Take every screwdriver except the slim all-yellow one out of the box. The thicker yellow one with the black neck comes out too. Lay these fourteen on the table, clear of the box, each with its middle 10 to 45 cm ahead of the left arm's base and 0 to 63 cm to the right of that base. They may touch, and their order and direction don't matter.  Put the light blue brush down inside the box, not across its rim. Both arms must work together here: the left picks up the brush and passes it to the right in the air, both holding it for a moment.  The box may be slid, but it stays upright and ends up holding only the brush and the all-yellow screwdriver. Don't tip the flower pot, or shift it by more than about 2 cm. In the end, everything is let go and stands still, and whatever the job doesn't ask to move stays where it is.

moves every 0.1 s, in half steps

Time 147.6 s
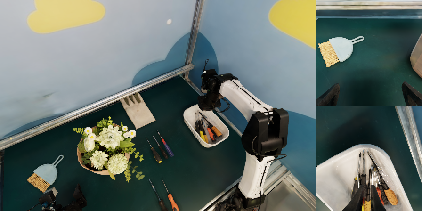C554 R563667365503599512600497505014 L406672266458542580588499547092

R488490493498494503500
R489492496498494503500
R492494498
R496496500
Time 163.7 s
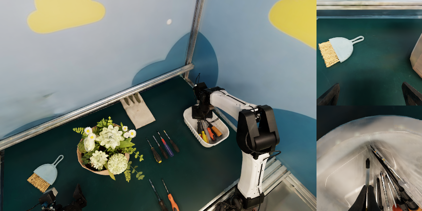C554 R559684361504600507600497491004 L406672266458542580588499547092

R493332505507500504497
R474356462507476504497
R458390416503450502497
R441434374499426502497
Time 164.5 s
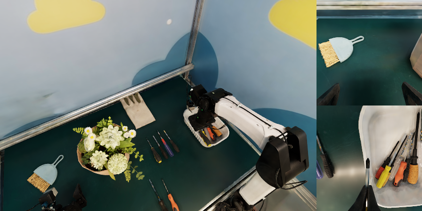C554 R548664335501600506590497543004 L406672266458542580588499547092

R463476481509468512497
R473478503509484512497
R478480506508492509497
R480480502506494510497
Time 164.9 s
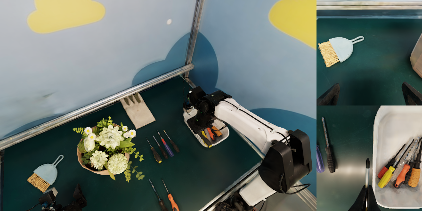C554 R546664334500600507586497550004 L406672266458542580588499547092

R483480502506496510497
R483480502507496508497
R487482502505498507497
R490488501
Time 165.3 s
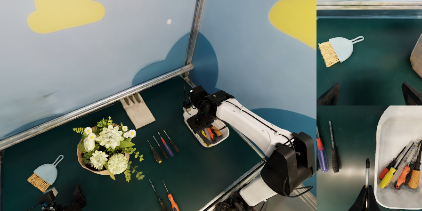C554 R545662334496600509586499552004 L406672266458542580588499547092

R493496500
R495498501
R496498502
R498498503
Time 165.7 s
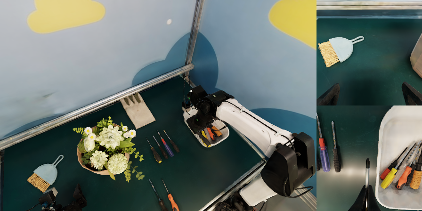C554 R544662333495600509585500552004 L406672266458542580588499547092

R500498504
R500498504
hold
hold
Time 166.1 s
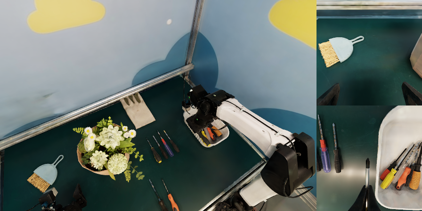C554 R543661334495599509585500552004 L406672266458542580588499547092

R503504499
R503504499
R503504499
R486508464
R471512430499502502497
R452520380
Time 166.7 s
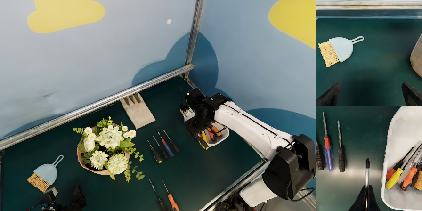C554 R540663328495599509584500554004 L406672266458542580588499547092

R443518351501506505497
R438516344502510508497
R437518348504514509497
R439522354504518509497
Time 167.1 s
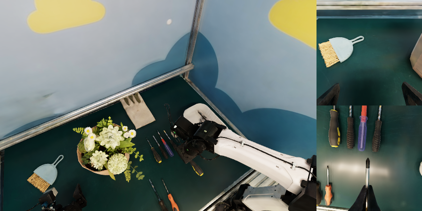C554 R528665300491599507581503558004 L406672266458542580588499547092

R439524354502520508497
R451550381503522506497
R461574411503524506497
R483600458504524505497
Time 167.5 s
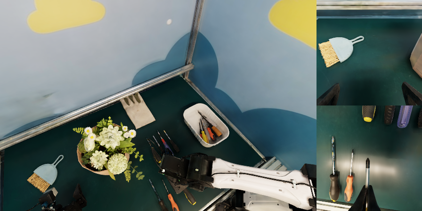C554 R520672278489599507582505557004 L406672266458542580588499547092

R491614492505520503497
R493602512507516504497
R489582515508510507497
R487546515507506508497
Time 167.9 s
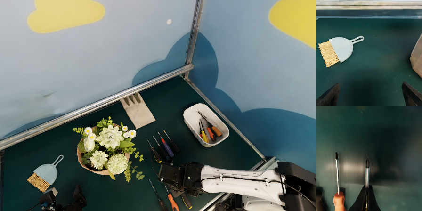C554 R520687277490599508586504551004 L406672266458542580588499547092

R488524514508504507497
R494512510505504503497
R504512509504504500497
R510512506504504498514
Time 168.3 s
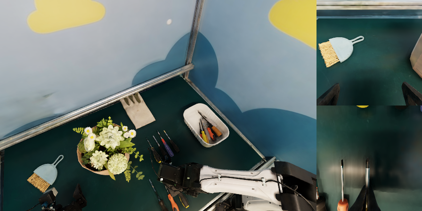C554 R518688278487599509586507551004 L406672266458542580588499547092

R510514506504504498510
R513474505503502495507
R510432503
R507374508
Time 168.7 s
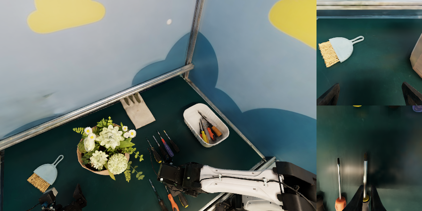C554 R519687278489599510586504550013 L406672266458542580588499547092

R506328513
R540352555501512498494
R581400595499522490494
R618466628495528481500
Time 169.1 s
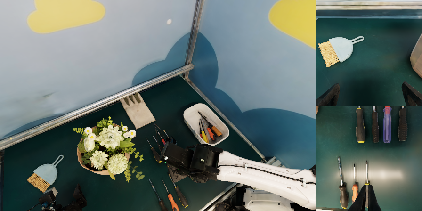C554 R521663291485598514591508540005 L406672266458542580588499547092

R618496631490524481500
R600500631493520489500
R583502636494516494500
R577502639496516495500
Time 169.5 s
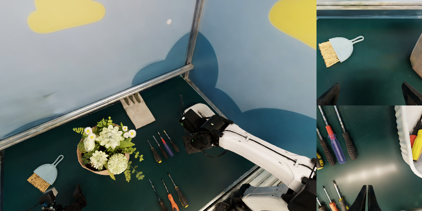C554 R540665315497599512598501520005 L406672266458542580588499547092

R575500642497516498500
R572498648498516499500
R573498649500518500500
R564498629500516500500
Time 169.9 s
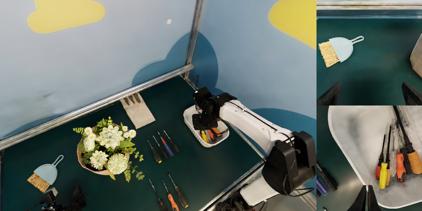C554 R554666340501599511600499504005 L406672266458542580588499547092

R555500608498512499500
R531496562
R513494526
R503492499
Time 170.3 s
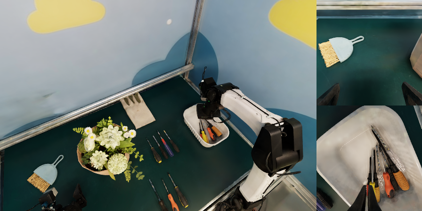C554 R559667351502599512600498498005 L406672266458542580588499547092

R500492496
R498492499
R498490499
R497492501
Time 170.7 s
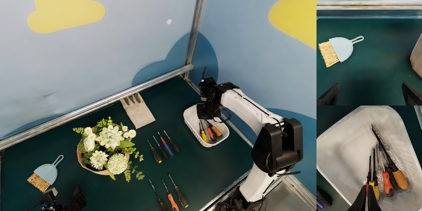C554 R559667351502599511600498499005 L406672266458542580588499547092

R498496499
hold
hold
hold
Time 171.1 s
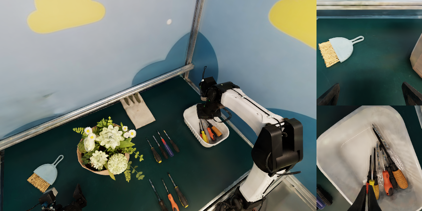C554 R559666351502599511600498500005 L406672266458542580588499547092

hold
hold
hold
R527498506502482501506
R557498510501462503506
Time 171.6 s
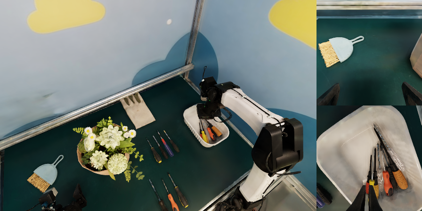C554 R560666351501599510600499504009 L406672266458542580588499547092

R553498508502466501500
R535498499500476500500
R506498494500484500500
R493498492502488501500
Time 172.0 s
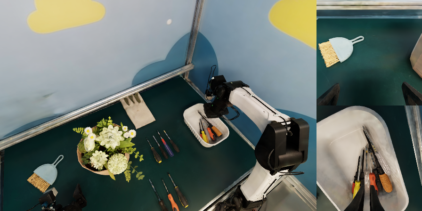C554 R568666353500600510599499513011 L406672266458542580588499547092

R493498492502494501500
R495498493
R494496494
R497492498
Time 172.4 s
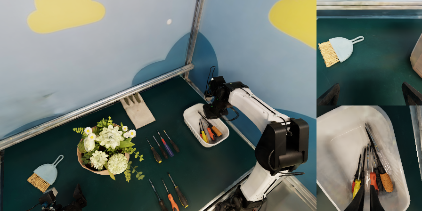C554 R567667352500600509599499516011 L406672266458542580588499547092

R497492501
R499496502
hold
hold
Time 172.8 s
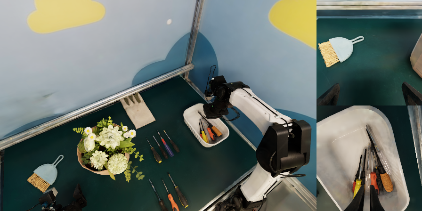C554 R567666352499599511599499516011 L406672266458542580588499547092

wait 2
R499532502498498499500
R495562504
R495588504
R495598509
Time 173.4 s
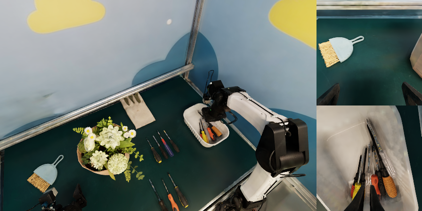C554 R566673350499600510599499517011 L406672266458542580588499547092

R498586515
R500570516
R499552518
R499546513
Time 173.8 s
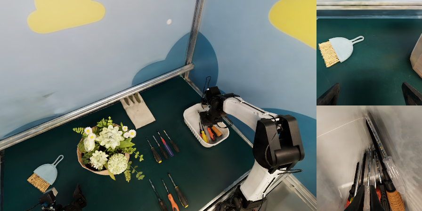C554 R566682351499599511599499517011 L406672266458542580588499547092

R499548509
R500552504
R501544503
R501532503
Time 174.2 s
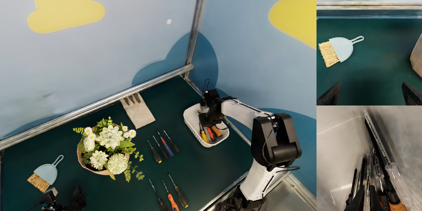C554 R566686352499599512599499517011 L406672266458542580588499547092

R501522503
R502520501
R503520499
R502520497494500499500
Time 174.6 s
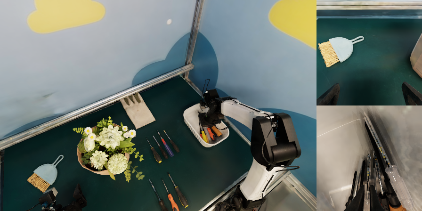C554 R566688352499599512599499517011 L406672266458542580588499547092

R502518497
R501510498
hold
hold
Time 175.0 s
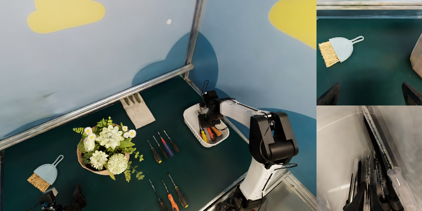C554 R566689352499599510599499517011 L406672266458542580588499547092

R502498501500500500495
R502498501500500500495
R502500501500500500493
hold
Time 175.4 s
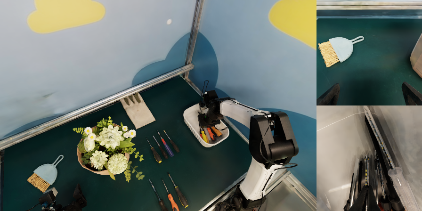C554 R566689352499599510599500517004 L406672266458542580588499547092

R500472500
R497446501
R498398503
R499362502
R482346483503492499497
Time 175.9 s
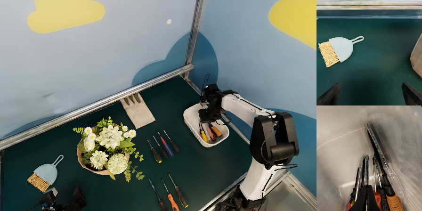C554 R565678354499599510598500517004 L406672266458542580588499547092

R467344460503484499497
R430394418498464499497
R401442387497448498497
R395476382495444497497
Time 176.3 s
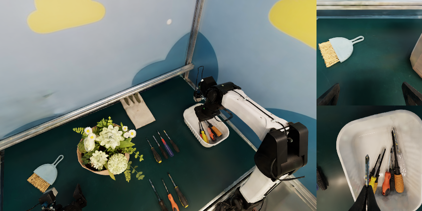C554 R555663348497599512595499532004 L406672266458542580588499547092

R405490392497448498497
R448490438500468500497
R483486469503486502497
R500482488505496503497
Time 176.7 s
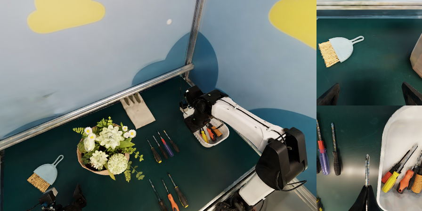C554 R542664335497600507585499553004 L406672266458542580588499547092

R506482494505500503497
R507482495505500503497
R507482495505500503497
R506484497
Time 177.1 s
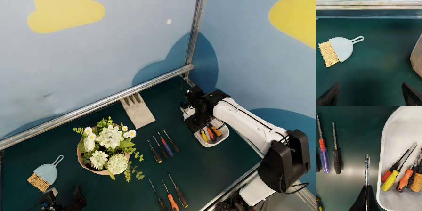C554 R542662334496600508585499553003 L406672266458542580588499547092

R504490500
hold
R503504499
R501504498
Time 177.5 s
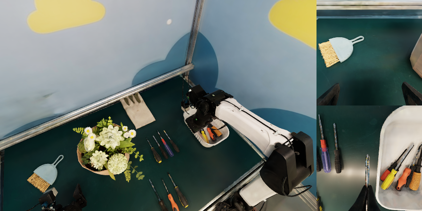C554 R543661334495599509585499553003 L406672266458542580588499547092

hold
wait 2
R467510504
R435520509502502501497
R392538516502506501497
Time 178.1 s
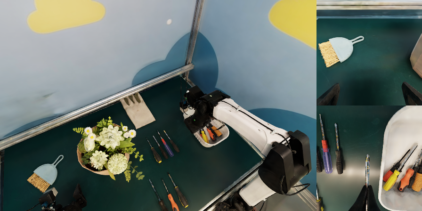C554 R539663334496600508585500553003 L406672266458542580588499547092

R358552522503508502497
R382574524505510503497
R420590523507512504497
R462596522507512504497
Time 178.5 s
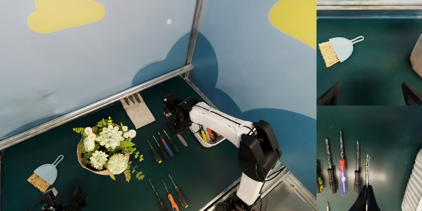C554 R522674334495600508585500553003 L406672266458542580588499547092

R483602518504510500497
R487592515504506500497
R486576517506504501497
R486548517507502504497
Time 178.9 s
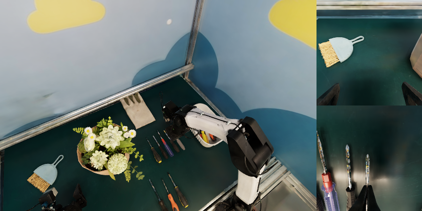C554 R522687335496600508586500551003 L406672266458542580588499547092

R488528516505502503497
R490516513
R492514507
R494514503501502498526
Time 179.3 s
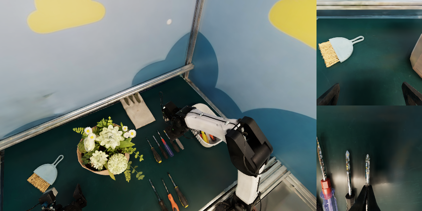C554 R521688336494599510586500551006 L406672266458542580588499547092

R495516501501502498526
R496478502501502498519
R499436502
R501378503
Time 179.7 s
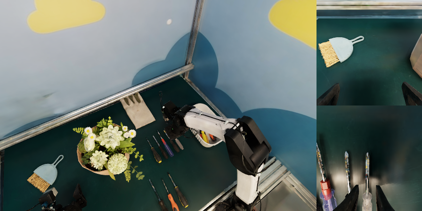C554 R521688336495599509586499550028 L406672266458542580588499547092

R505332503
R560342500502506501494
R615372493498510499494
R669436487494516494500
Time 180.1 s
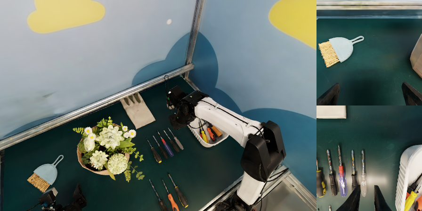C554 R528665341493599514589500546023 L406672266458542580588499547092

R685482487490516494500
R679508486491512495500
R666508492494508499500
R639498499501504503500
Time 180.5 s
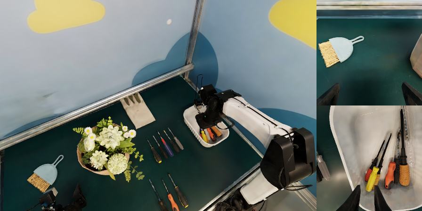C554 R560667339500600507594498533023 L406672266458542580588499547092

R617492505504500505500
R562488504507494504500
R522486499507490504500
R495484497506490506500
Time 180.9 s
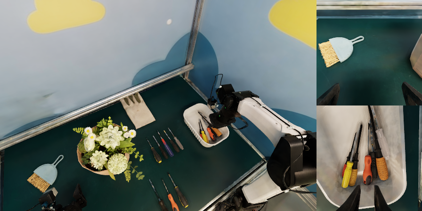C554 R573668340500600508596498529023 L406672266458542580588499547092

R489484496504492505500
R489484496504494505500
R491484495504494505500
R491486495504494505500
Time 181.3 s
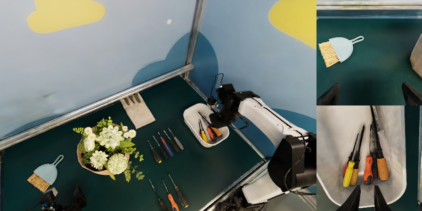C554 R572667340498600509595499532023 L406672266458542580588499547092

R493490496
R496498495
R498504496
R499504497
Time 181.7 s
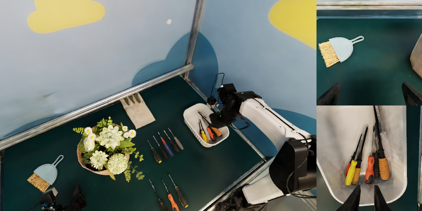C554 R572666340497599510594500534023 L406672266458542580588499547092

hold
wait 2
R502532501499506497500
R502562504499510497500
R504586505499510497500
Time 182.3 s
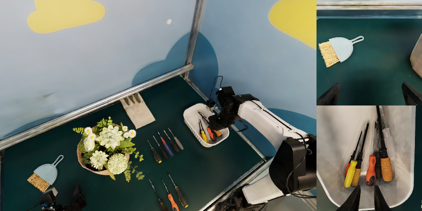C554 R571669339497600509594500533023 L406672266458542580588499547092

R504594514501510498500
R502578520504508498500
R503560523505506499500
R503544523507504500500
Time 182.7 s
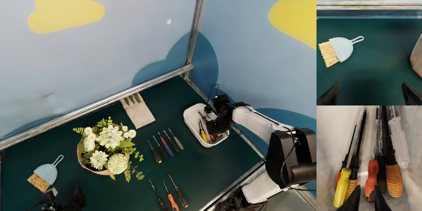C554 R571682338497600508595501531023 L406672266458542580588499547092

R502540520505504499500
R504544514
R504546509
R504536509
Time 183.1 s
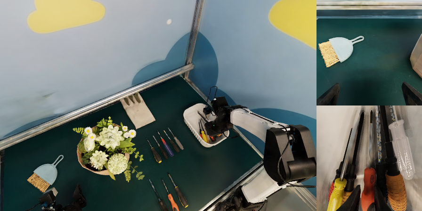C554 R571687339497600509595500531023 L406672266458542580588499547092

R505526507
R505516507
R506512506
R507512504499504497494
